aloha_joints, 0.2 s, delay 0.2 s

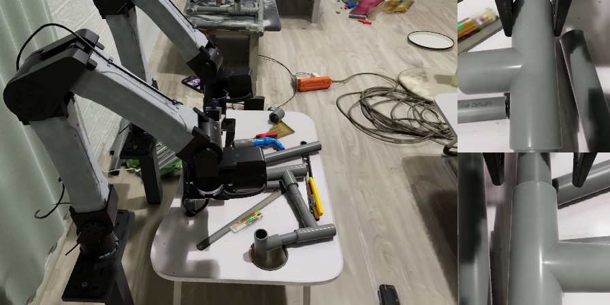R joints 7 84 43 -46 -39 -85, 214 -66 70, -4 64 -77, 100 5 -1, 33. L joints -9 84 35 -30 49 74, 211 39 66, 1 -77 -64, -100 -3 1, 54. Camera 275 -654 653, -3 77 -64, 100 4 0
[-0.151, 1.459, 0.607, -0.519, 0.857, 1.291, 0.57, 0.120, 1.475, 0.751, -0.804, -0.688, -1.486, 0.35]

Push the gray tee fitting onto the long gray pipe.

[-0.137, 1.452, 0.597, -0.532, 0.797, 1.284, 0.59, 0.107, 1.478, 0.755, -0.804, -0.685, -1.489, 0.00]
